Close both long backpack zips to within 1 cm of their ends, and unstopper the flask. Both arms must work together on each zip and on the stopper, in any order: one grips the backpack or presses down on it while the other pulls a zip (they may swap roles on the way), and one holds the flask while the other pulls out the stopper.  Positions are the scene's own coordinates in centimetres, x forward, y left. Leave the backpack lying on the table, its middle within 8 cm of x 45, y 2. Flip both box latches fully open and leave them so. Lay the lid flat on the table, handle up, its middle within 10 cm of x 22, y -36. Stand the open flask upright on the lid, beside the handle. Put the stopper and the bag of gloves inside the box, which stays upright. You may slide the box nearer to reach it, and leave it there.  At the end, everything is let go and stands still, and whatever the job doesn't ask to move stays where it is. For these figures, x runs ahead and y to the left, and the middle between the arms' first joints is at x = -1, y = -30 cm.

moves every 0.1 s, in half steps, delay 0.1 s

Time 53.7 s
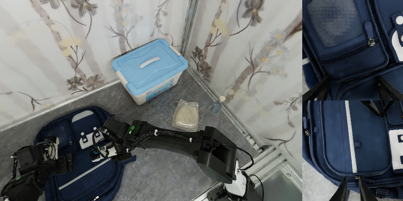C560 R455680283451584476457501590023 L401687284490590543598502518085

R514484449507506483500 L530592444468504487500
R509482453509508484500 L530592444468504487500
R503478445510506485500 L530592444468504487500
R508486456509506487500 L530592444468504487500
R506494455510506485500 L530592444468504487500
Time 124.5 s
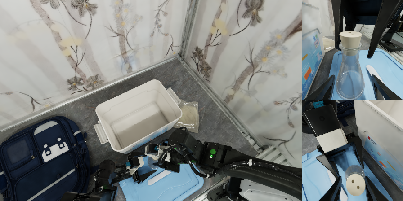C560 R502670282431573505510503599044 L500682280594512531532494406070

R488466509503500511500 L508490518504494500500
R489470508504500509500 L509492516503494499500
R494480503503498506494 L508494515503496499494
R497492501501498503494 L506494514503496499494
R499498502502500501489 L501496514503494499489
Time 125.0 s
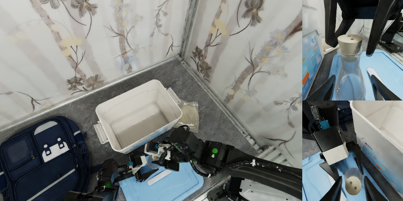C560 R500666283429570506510502600040 L502681281594512532532495406066

R499498502502500501489 L500494513503494499489
R499498502502500501489 L501494512503496499489
R499498502502500501489 L501492512503496499489
R499498502500500500489 L500494509503498499489
R499498502500500500489 L500494504503498499489
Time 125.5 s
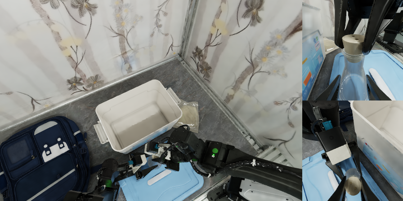C560 R500666283428570505509502600026 L502681282594512533534495406048

R499498502500500500494 L500494504503498499489
R497500501500500500494 L501496503503498499494
R498500499500500500494 L501496503503500499494
R498500499500500500504 L502496501503500499494
L502496501500500500504
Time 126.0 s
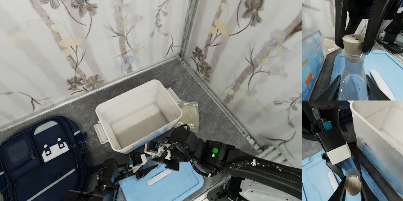C560 R500666283428569506509502600026 L502681282593511534534495406047

hold
hold
R500492500 L500500500
R500482500
R500468500
R498458499 L498504499
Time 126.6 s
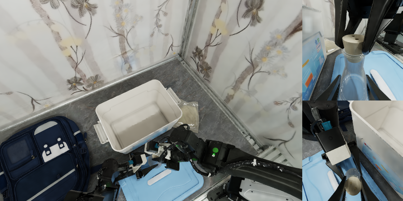C560 R500665283429570506510502600026 L502681283593511534534496406047

R496432503501496503500 L496508498
R494408506502494505500 L496514495493500501500
R493418505502492508500 L496516495492500502500
R491448518499486502500 L498510495
R487486529494480490500 L497504496
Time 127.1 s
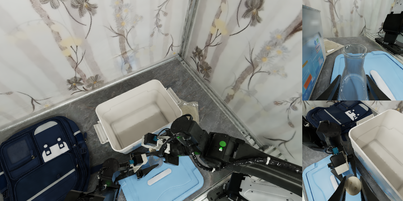C560 R497649286425566506508499600026 L502681283594511533534495406047

R474486545493474487500
R481496526494476490500
R476502519495474493500
R467508519493472492500
R449506536493472492500
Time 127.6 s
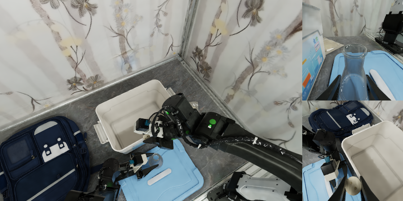C560 R491644295427568499497499600026 L502681282594512533534495406047

R465512527494478494500
R468514521492478494500
R463514523492476494500
R448510533493474496500
R448520538492474494500 L502500501501500498532
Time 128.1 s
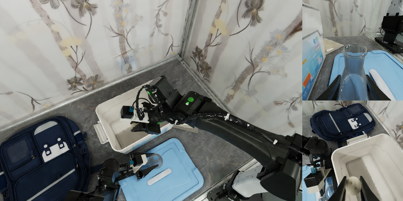C560 R479641305427568490484498599026 L502681282594512533534495406047

R452524535490472493500 L502500501501500498532
R464522524490476493500 L502500501500500500519
R467534519488472493500
R468544517487468491500
R479572509486472492500 L500498500
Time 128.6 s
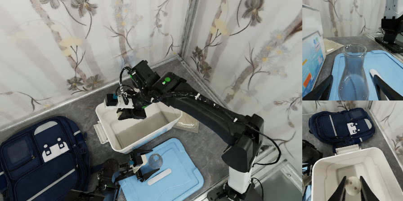C560 R466640315429568481470496595026 L502681282594511533534496406078

R499604493485480490500
R519608478484486487500
R514604483489490492500 L479496493
R505598491492494498500 L457494486
R505600491492496498500 L447492481
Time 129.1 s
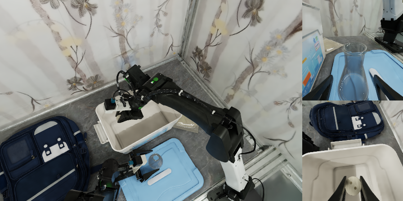C560 R464655316434570472461500592026 L501682282594512533534494406078

R504600493493496501500 L441480479504498502500
R500600496495498502500 L443470476506498506500
R500598496495498502500 L445468475506498506500
R501606494494498499500 L452468479503496511500
R503612495492498498500 L459472480500494513500
